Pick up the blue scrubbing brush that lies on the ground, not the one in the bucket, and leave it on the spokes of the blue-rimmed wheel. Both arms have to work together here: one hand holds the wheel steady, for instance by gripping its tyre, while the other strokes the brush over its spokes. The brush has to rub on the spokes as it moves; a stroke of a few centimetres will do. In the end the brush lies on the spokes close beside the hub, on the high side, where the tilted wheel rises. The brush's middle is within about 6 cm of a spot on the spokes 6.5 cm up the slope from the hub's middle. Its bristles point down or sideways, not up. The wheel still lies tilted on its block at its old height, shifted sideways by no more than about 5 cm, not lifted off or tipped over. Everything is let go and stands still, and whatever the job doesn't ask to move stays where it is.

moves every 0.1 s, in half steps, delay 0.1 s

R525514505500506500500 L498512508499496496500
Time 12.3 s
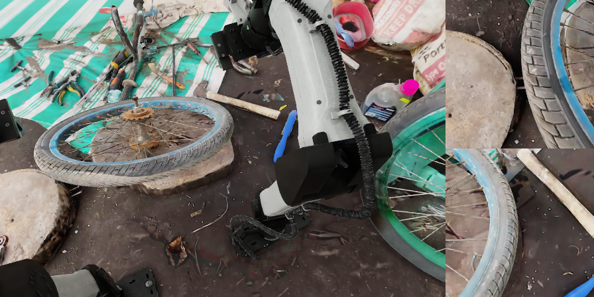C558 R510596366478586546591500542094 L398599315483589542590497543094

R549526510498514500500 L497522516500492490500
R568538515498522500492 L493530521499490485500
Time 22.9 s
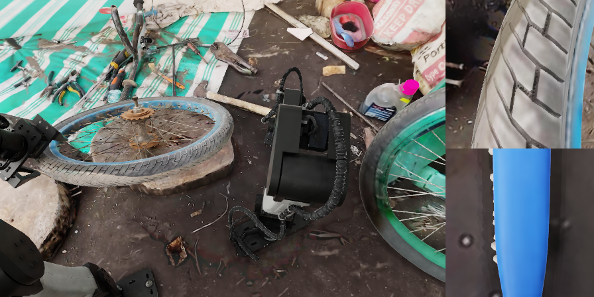C558 R547674365520587544592500460056 L402633327513591539559462571094

R500500500502500502460 L500500498500500502460
R498500500500500502464 L500498498500500502466
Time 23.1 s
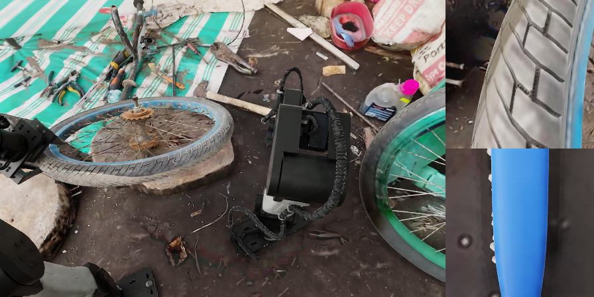C558 R547674365520587544592500460037 L402633327513591538559462571075

R496500501500498502481 L500498500502500502486
R496500501500498502482 L498498498500500502493
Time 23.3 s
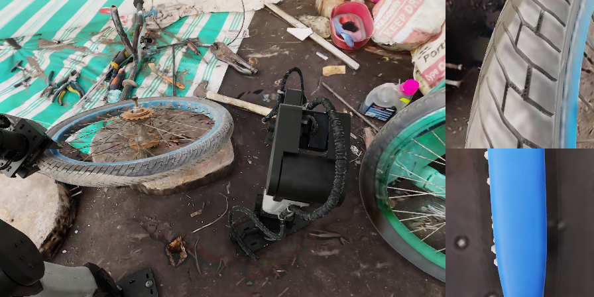C558 R548674365520587545592500460019 L402633327513591539559462571049

R496500501500498502482 L497500495500498502495
R496500501 L497500495500498502495
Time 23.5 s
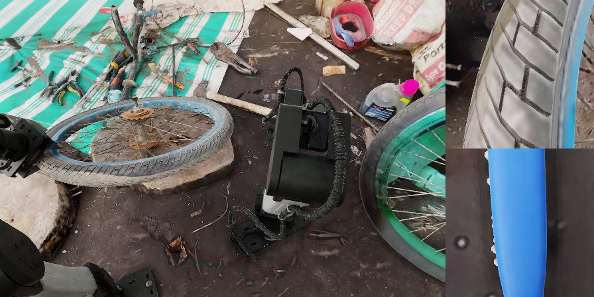C558 R548674365520587544592500460019 L402633328513591539559462571047

R496500501 L497500495500498502495
R494472501 L497500495500498500505
R492446500 L497500495
R488418498500492502490 L497500495
R483394503500488502490 L497500495
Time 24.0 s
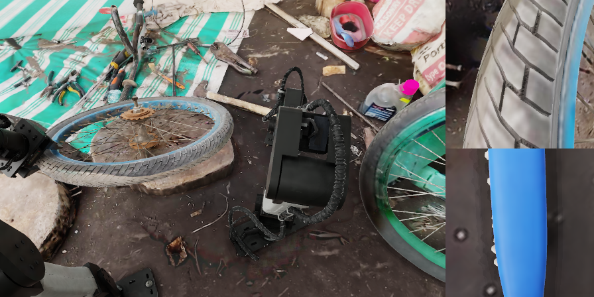C558 R547672364520588543592499460019 L402633328512591539559462571047

R480388500498484502490 L497500495
R468398487491476504490 L499500496
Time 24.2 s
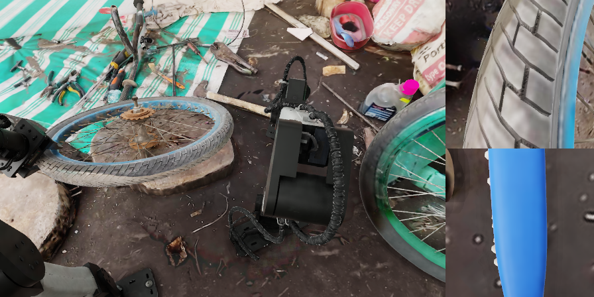C558 R548663366520587546592499462019 L402633328512591539559462571047

R460406475487472505490
R451410471484466507490
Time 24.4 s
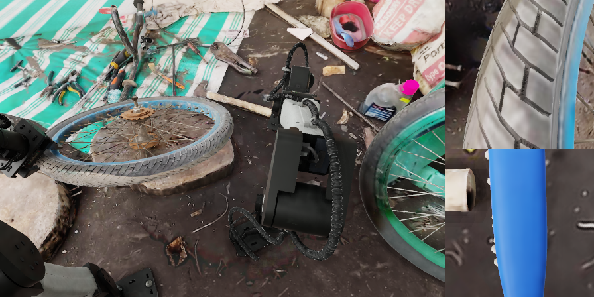C558 R547656366518587546594499465019 L402633328512591539559462571047

R443410470484464507490
R437410468486462507490
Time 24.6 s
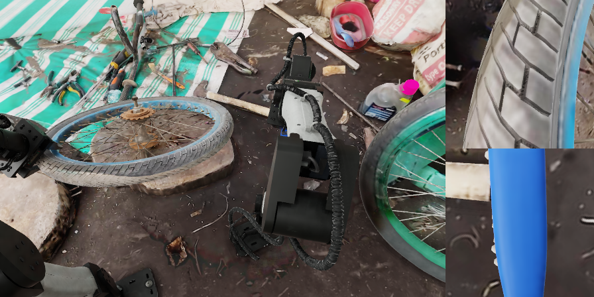C558 R544649366514588544596498472019 L402633328512591539559462571047

R436416464486462507490
R433418459486460507490
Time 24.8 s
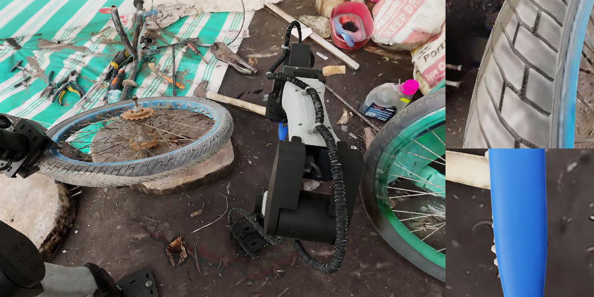C558 R541643365510590543598498481019 L402633327512591539559462571047

R429420456486458507490
R435432460488462508490
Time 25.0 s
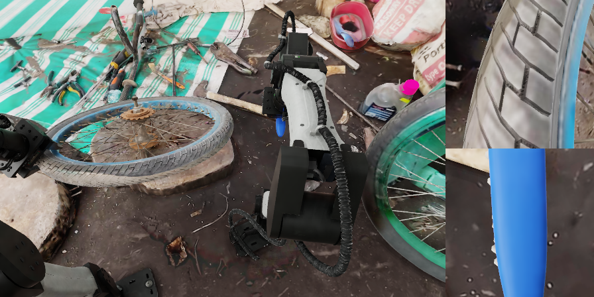C558 R537637364505591541600499490019 L402633327512591539559462571047

R431436457486462507490
R428438454484460507490
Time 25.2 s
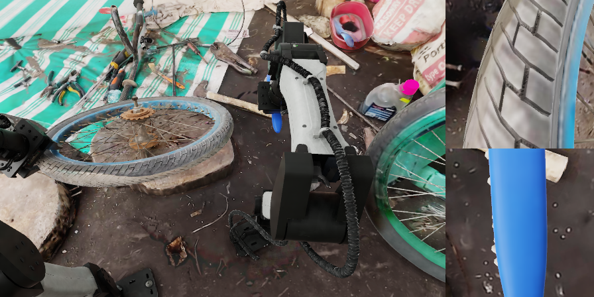C558 R532632363501592540600499500019 L402633327512591539559462571047

R435446460486466507490
R433450459486464507490
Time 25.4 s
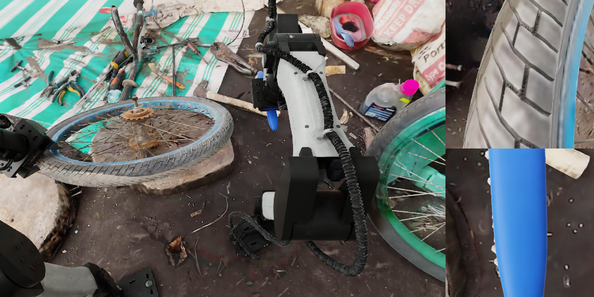C558 R527628361496592538600500510019 L402633327512591539559462571047

R428454452484462507490
R437460458486466507490
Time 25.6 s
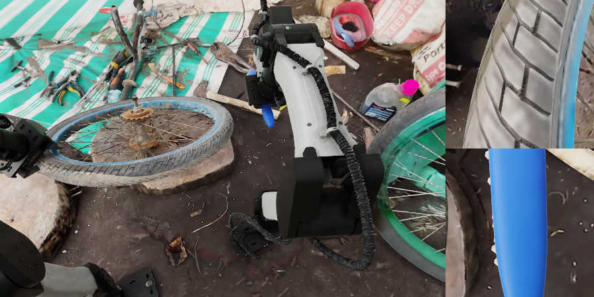C558 R523625360493593535598501518019 L402633327512591539559462571047

R433458457488464508490
R430458453486462507490
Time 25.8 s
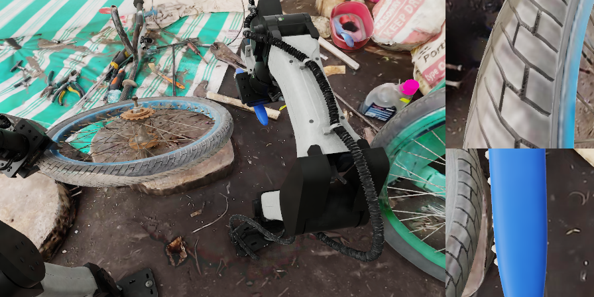C558 R518622359489594533596502527019 L402633327512591539559462571047

R437462458488466508490
R433462457488464508490
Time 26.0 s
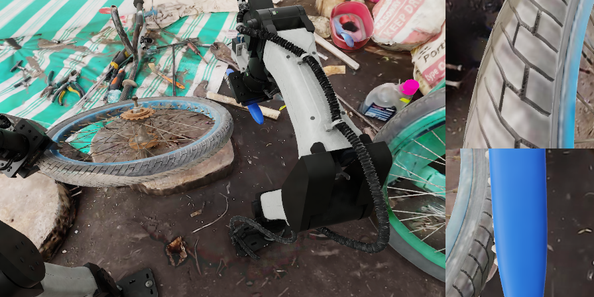C558 R513620357485594529593503536019 L402633327512591539559462571047

R430464453488462508490
R436468456490468508490
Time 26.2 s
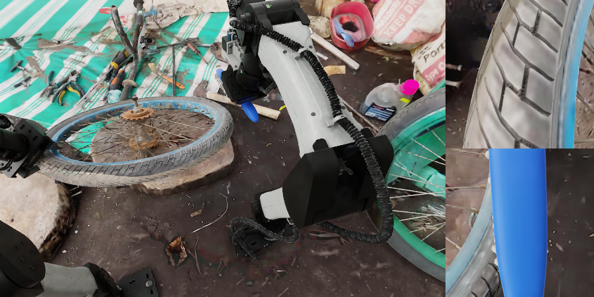C558 R508618356482595527590504544019 L402633327512591539559462571047

R432468453490466510490
R431470451488464510490
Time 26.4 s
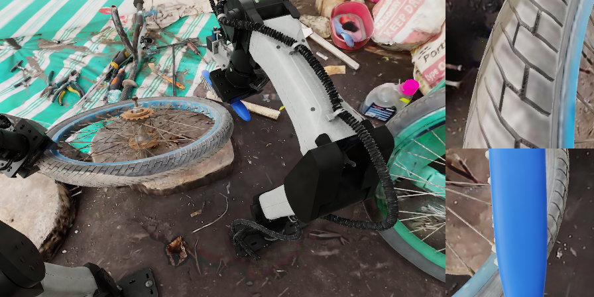C558 R503616354479595524585506552019 L402633327512591539559462571047

R438472456488468508490
R434474455488466508490
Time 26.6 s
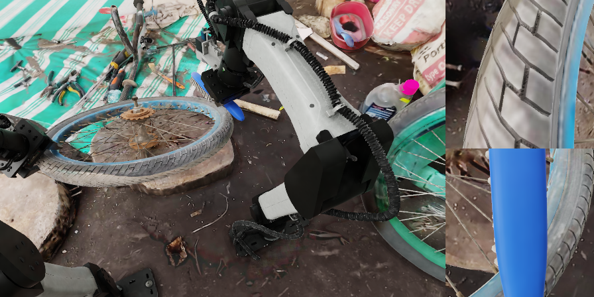C558 R497615352476595520580508559019 L402633327512591539559462571047

R428474452488464508490
R436474454488468508490
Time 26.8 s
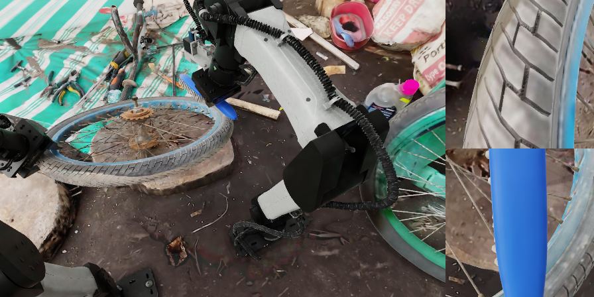C558 R493614351474595517575509566019 L402633327512591539559462571047

R432476453488466510490
R429478450486464509490
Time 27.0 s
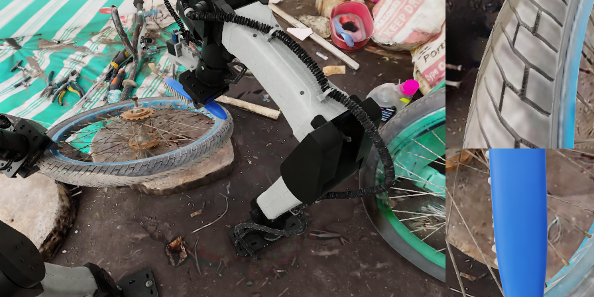C558 R487613349471595513569511572019 L402633327512591539559462571047

R433480451488466508490
R427482450486466507490
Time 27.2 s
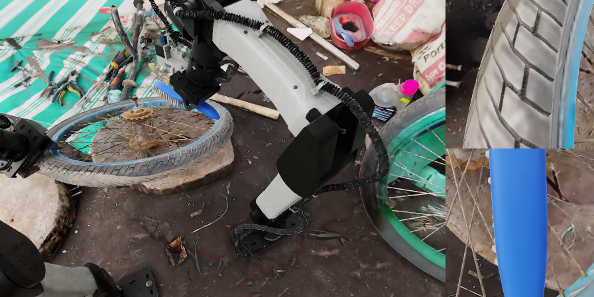C558 R481612347469595508562513577019 L402633327512591539559462571047

R427484450486466507490
R425484449486466507490
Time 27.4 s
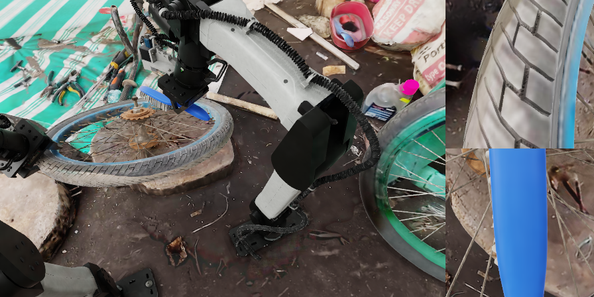C558 R477612346469595505557514581019 L402633327512591539559462571047

R423488447484466507490
R423492447484468507490
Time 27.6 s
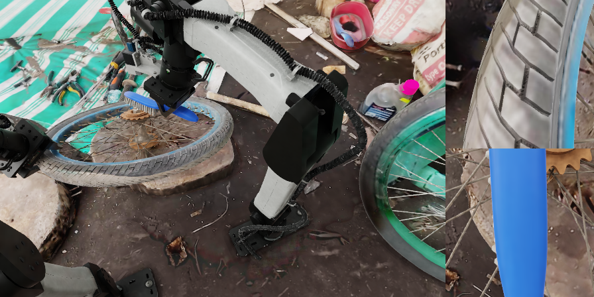C558 R468613343468595499547517586019 L402633327512591539559462571047

R425492449486470507490
R446490456487476505490
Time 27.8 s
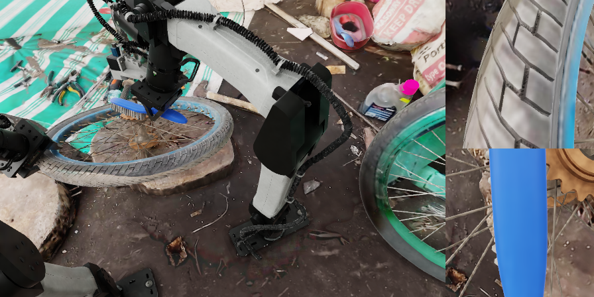C558 R462614341467594494540519589019 L402633327512591539559462571047

R453488461489482506490
R458488465489484506490
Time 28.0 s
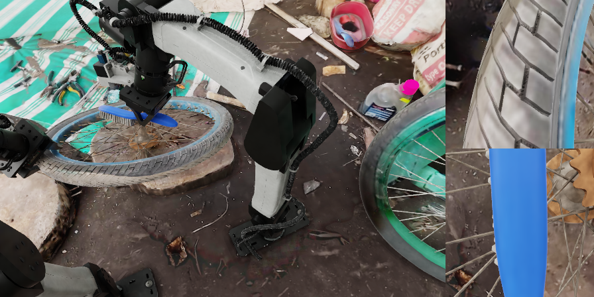C558 R457615339468594491535521591019 L402633327512591539559462571047

R461490463489486506490
R465492464489486504490
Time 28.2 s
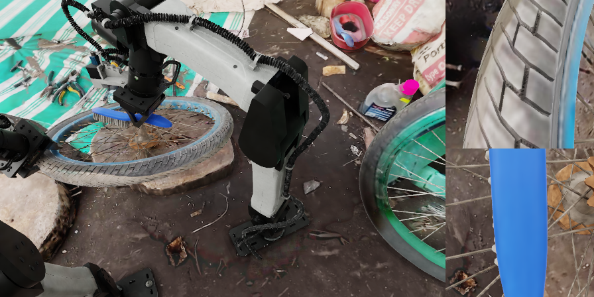C558 R454615338468594489532522592019 L402633327512591539559462571047

R470490469491490504490
R473486472493490505490
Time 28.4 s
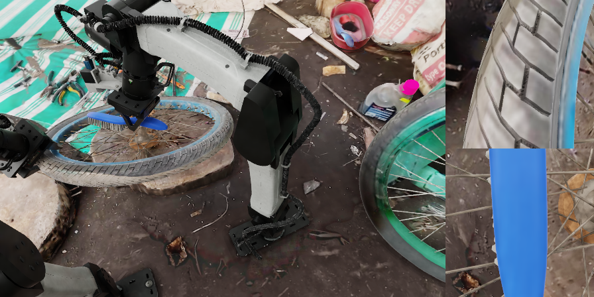C558 R452616336469594487530523592019 L402633327512591539559462571047

R477486473492492507490
R477486475492492507490
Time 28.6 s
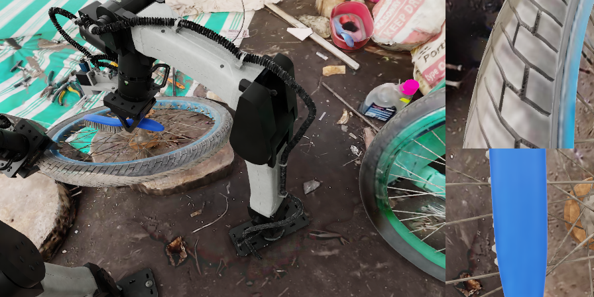C558 R450616336469594486529524593019 L402633327512591539559462571047

R477486475492492507490
R474486476492492507490
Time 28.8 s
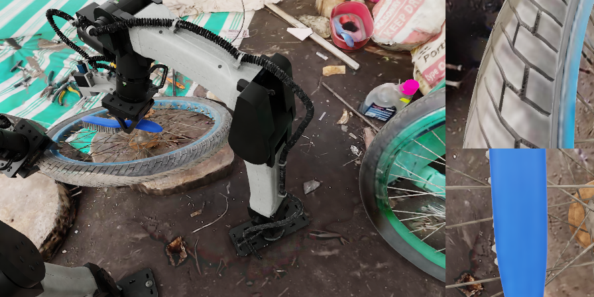C558 R450617335469594485528524593019 L402633327512591539559462571047

R478484477492492507490
R484482480492494507490
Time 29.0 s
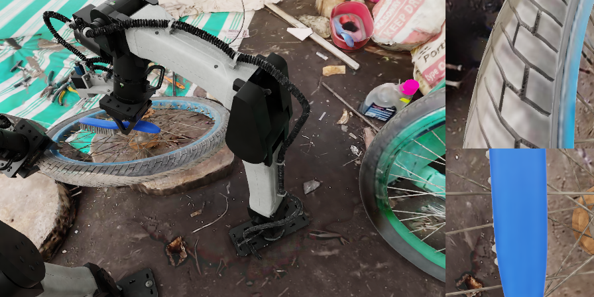C558 R448617335470594484527524593019 L402633327512591539559462571047

R488480479494496507490
R490480479495496505490
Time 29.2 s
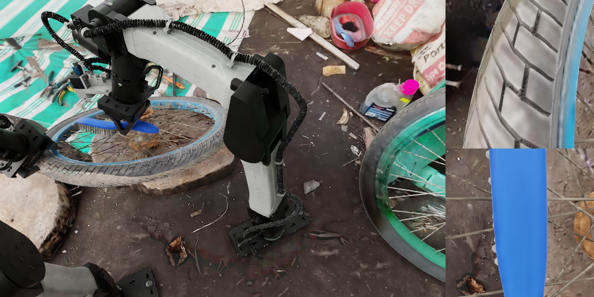C558 R448617335469594484526525593019 L402633327512591539559462571047

R492482480495496505490
R492482480495496505490
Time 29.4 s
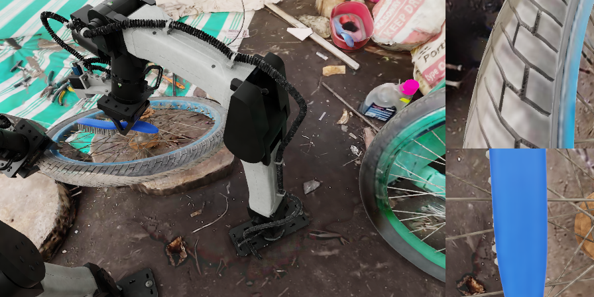C558 R447617335469594484526525593019 L402633327512591539559462571047

R494484482493496505490
R494484482493496505490
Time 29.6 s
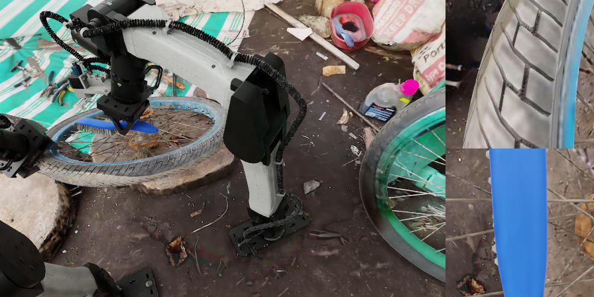C558 R447617335469594484526525593019 L402633327512591539559462571047

R494484480493496505490
R494482480495496505490
R494482482495496505490
R494482482495496505490
R494482482495496505490
R494482480493496505490
R494482480495496505490
R495486483493496503490
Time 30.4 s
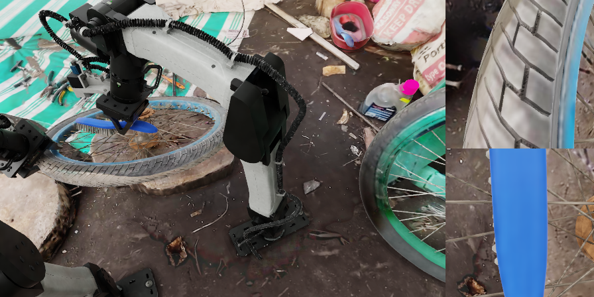C558 R447616335468593484526525593019 L402633327512591539559462571047

R497490483493496503490
R499490484494498501490
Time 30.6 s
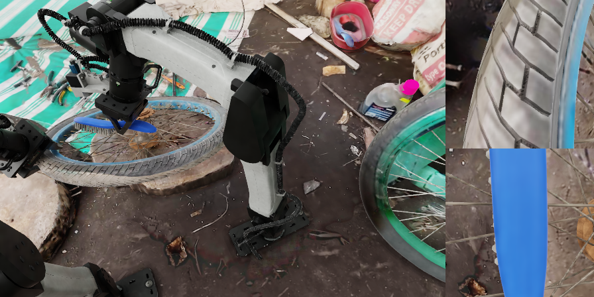C558 R447616334468593484525525593019 L402633327512591539559462571047

R499492484494498501490
R499492484494498501490
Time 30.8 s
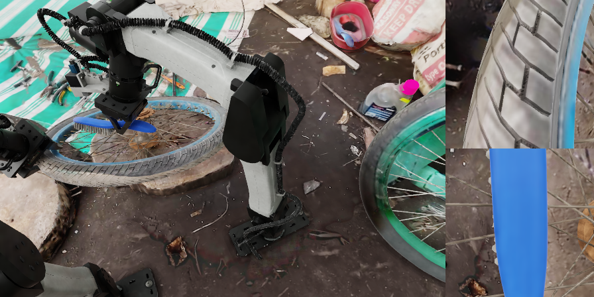C558 R446616334468593483525525593019 L402633327512591539559462571047

R499492484494498501490
R499492484494498501490
R499492484494498501490
R501492486
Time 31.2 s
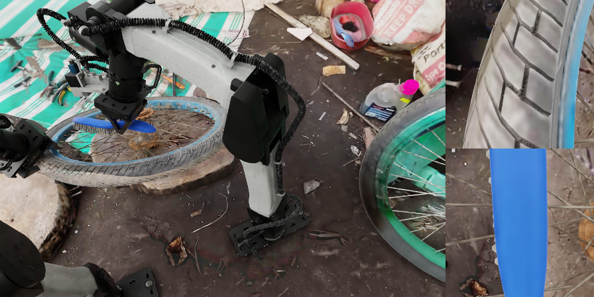C558 R446616334467593483525526593019 L402633327512591539559462571047

R502494488
R506498493
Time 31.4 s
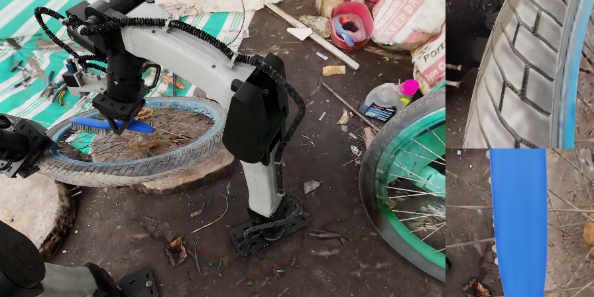C558 R445615333466592482524527593019 L402633327512591539559462571047

R505500495
R505500495
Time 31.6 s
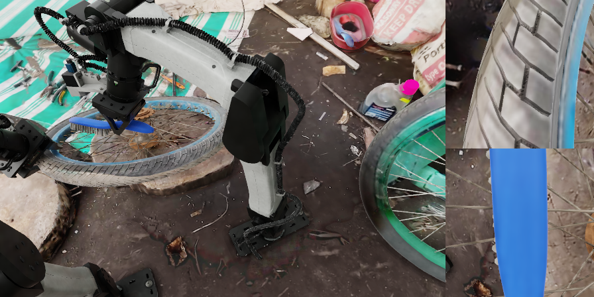C558 R445615333466592482523527593019 L402633327512591539559462571047

R505500495
R506506493497502493490
R506512489496502491490
R507516487492504488490
R508516490493506486490
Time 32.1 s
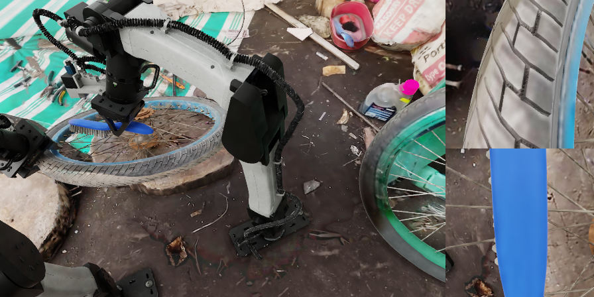C558 R445615332467592481523527593019 L402633327512591539559461571047

R510518492493508484490
R510518490493508484490
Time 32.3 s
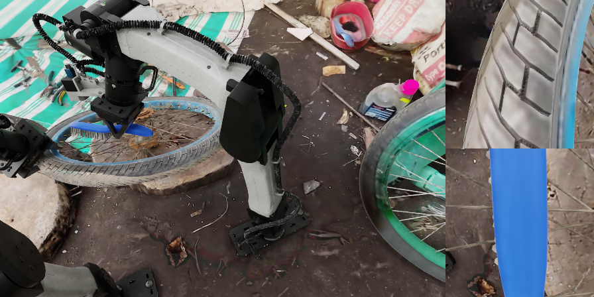C558 R445617332469593480524528593019 L402633327512591539559461571047

R510516490493508484490
R512518492495508485490
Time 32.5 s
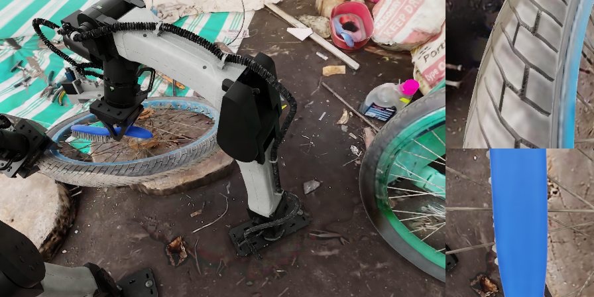C558 R445618331471593478525529592019 L402633327512591539559461571047

R514518493495508487490
R514520493497508487490
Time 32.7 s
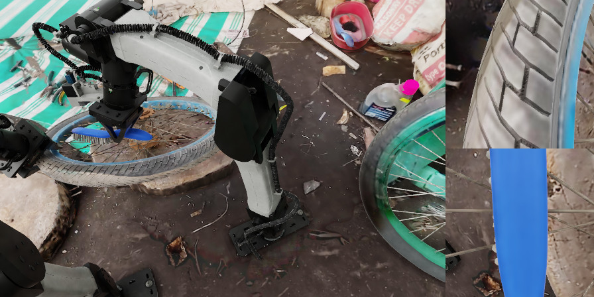C558 R445619330473593477527530592019 L402633327512591539559461571047

R516524491497508487490
R516528491497506485490
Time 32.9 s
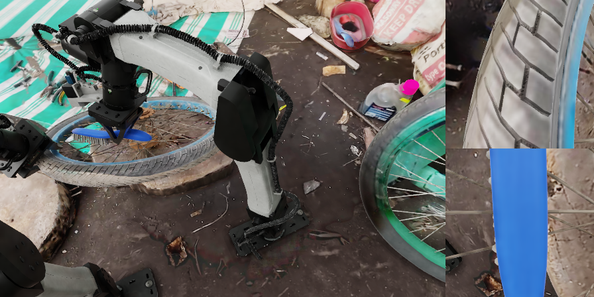C558 R445619330473594477528530591019 L402633327512591539559461571047

R516532491497506487490
R516532493498506489490
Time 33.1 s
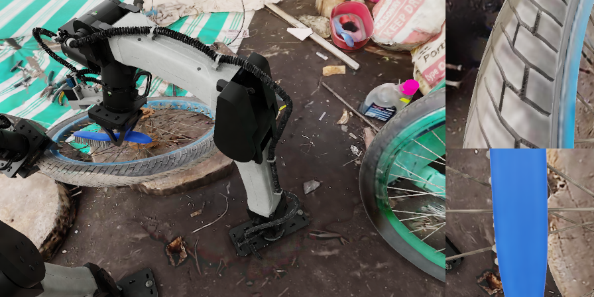C558 R445620329475594476529531591019 L402633327512591539559461571047

R500500500500500500490
hold
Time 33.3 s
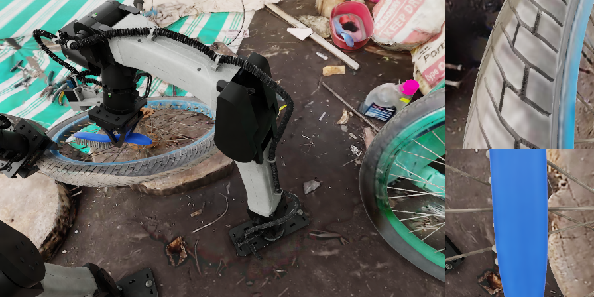C558 R445621329474594476529531591019 L402633327512591539559461571047

hold
hold
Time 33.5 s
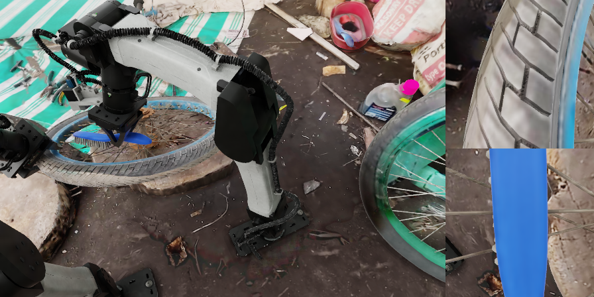C558 R444620329474594476529531591019 L402633327512591539559461571047

hold
hold
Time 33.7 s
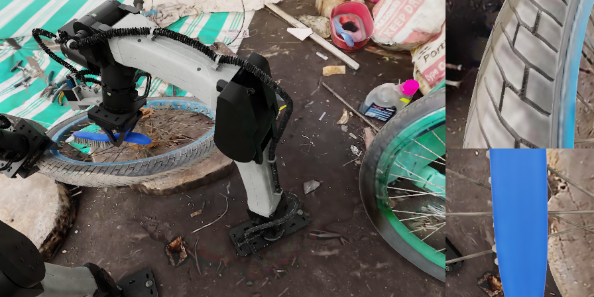C558 R444620329474594476529531591019 L402633327512591539559461571047

R512508502499504494490
R522514505500506490490
R525520516500506490490
R527524526500506490490
R529530537500504490490
R531532545500504492490
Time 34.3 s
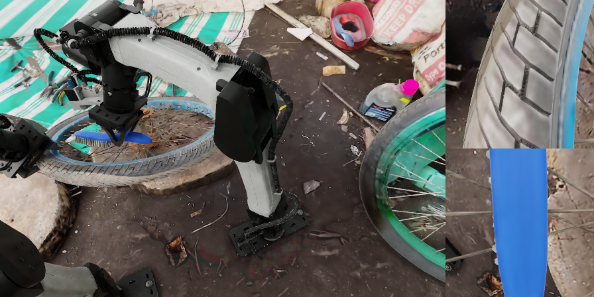C558 R445621330474594476530531590019 L402633327512591539559461571047

R532538550500502492490
R529538545499500494490
